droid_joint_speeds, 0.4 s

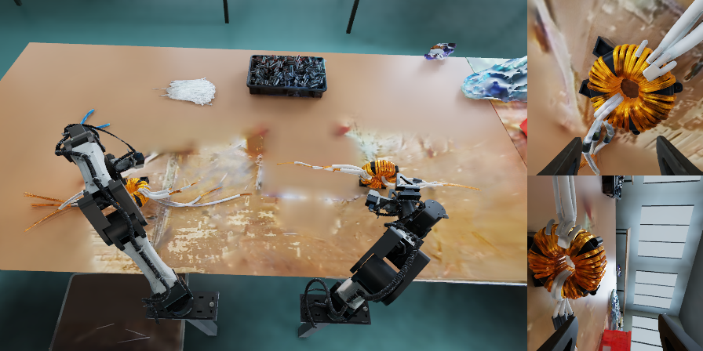R joints -47 86 34 37 -46 -102, 349 -428 178, 98 0 -19, 19 1 98, 69. L joints 37 116 106 -69 4 94, 352 481 140, 19 6 -98, -82 -54 -19, 66. Camera -158 3 986, 54 -1 -84, 2 -100 2

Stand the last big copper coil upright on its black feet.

[0.00, 0.00, 0.00, 0.00, 0.00, 0.00, 0.26, -0.09, 0.29, 0.34, -0.31, -0.18, 0.52, 0.31]
